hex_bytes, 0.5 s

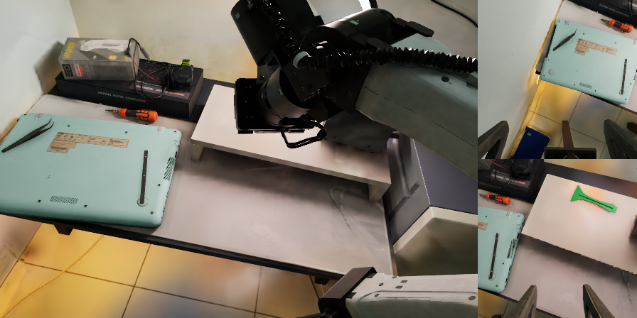R 67 340 384, -10 80 59, 99 2 14, 45. L -351 252 291, -12 89 44, 97 2 23, 94. Camera 553, 8 75 65, 99 -10 0

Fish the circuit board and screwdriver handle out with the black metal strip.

66959491D826881815930800800800800800800000
